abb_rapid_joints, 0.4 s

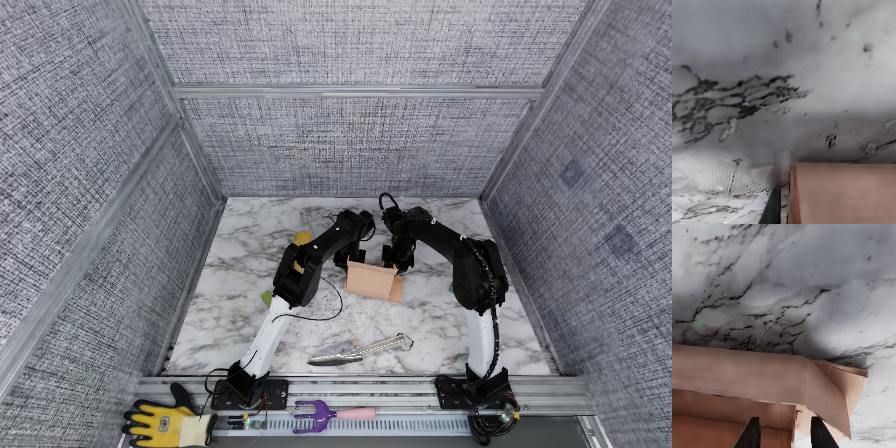R joints 24 123 100 -70 -11 33, 350 -114 51, -13 14 -98, -18 -98 -12, 30. L joints -35 144 127 -78 3 -24, 375 26 16, -8 0 -100, -20 -98 1, 9. Camera -124 72 881, 64 0 -77, 0 -100 0
T_ROB_R: MoveAbsJ [23.8,122.9,99.5,-69.7,-10.9,33.3], vmax, fine, tool0;
T_ROB_R: g_MoveTo 29.6;
T_ROB_L: MoveAbsJ [-35.5,143.9,127.2,-77.6,2.8,-24.3], vmax, fine, tool0;
T_ROB_L: g_MoveTo 8.7;

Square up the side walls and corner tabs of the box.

T_ROB_R: MoveAbsJ [24.4,125.5,106.8,-74.4,-10.6,27.1], vmax, fine, tool0;
T_ROB_R: g_MoveTo 29.9;
T_ROB_L: MoveAbsJ [-34.1,138.9,119.9,-74.3,2.7,-29.7], vmax, fine, tool0;
T_ROB_L: g_MoveTo 7.7;
